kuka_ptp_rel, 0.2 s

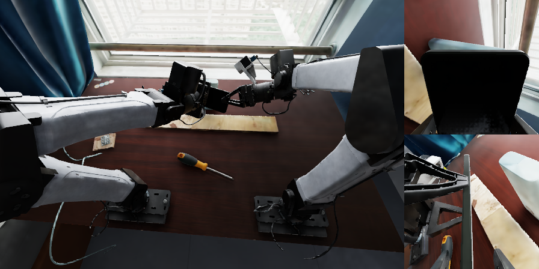R joints 7 96 56 -25 -65 -21, 316 -39 159, 8 93 -37, 73 -30 -61, 46. L joints -34 74 40 -2 -10 -98, 329 41 156, 75 -30 -58, 54 -22 81, 73. Camera -86 2 568, 53 7 -84, 7 -100 -4

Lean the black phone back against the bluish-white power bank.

R: PTP_REL {A1 0.45, A2 0.12, A3 -0.23, A4 1.09, A5 0.23, A6 0.94}
R: GRIP(45.4)
L: GRIP(32.5)
